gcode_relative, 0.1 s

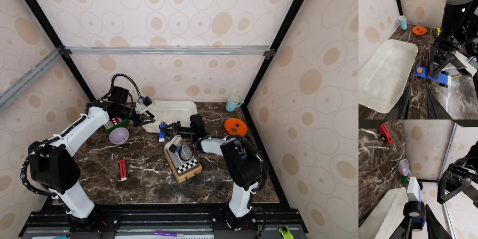R 373 17 184, 21 97 -12, 0 13 99, 23. L 403 70 241, 20 -80 -56, -97 -25 1, 26. Camera -58 -53 795, 64 -2 -77, -1 -100 1

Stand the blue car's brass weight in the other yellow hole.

T1 G91 G1 X0.0 Y0.0 Z0.0 A0.0 B0.0 C0.0 S0.0
T2 G91 G1 X0.3 Y0.3 Z0.5 A0.1 B-0.2 C0.1 S27.1
